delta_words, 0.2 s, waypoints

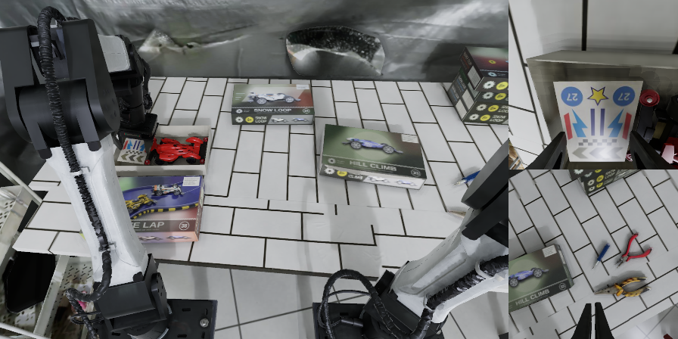R 437 294 372, 26 87 41, 83 1 -55, 4. L -306 512 498, -24 97 -3, 97 24 0, 60. Camera 549, -2 77 63, 100 2 0

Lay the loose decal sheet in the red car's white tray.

R right 0 close 1 L right 0 close 11
